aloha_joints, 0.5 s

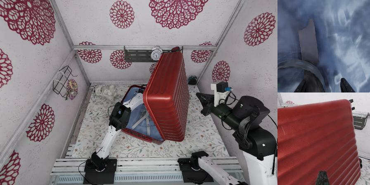R joints 10 49 88 -50 -15 -2, 207 -216 479, 88 44 -18, 44 -90 0, 0. L joints -37 140 119 -48 18 1, 413 -73 56, 11 -45 -88, -68 -68 26, 48. Camera -128 71 891, 65 -2 -76, -1 -100 1
[-0.643, 2.447, 2.078, -0.830, 0.306, 0.020, 0.52, 0.180, 0.854, 1.530, -0.878, -0.269, -0.041, 0.00]

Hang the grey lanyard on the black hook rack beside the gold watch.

[-0.643, 2.439, 2.072, -0.827, 0.303, 0.021, 0.51, 0.180, 0.854, 1.530, -0.878, -0.269, -0.041, 0.00]
